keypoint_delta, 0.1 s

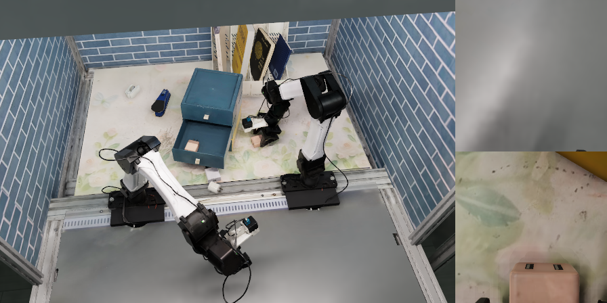R 124 1118 930, -40 91 -14, -33 0 94, 68. L 40 1028 413, 56 81 15, 52 -21 -83, 60. Camera 1150, 0 79 61, 100 0 0

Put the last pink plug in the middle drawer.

R495506502499500505503500496 L500500500500500500500500500
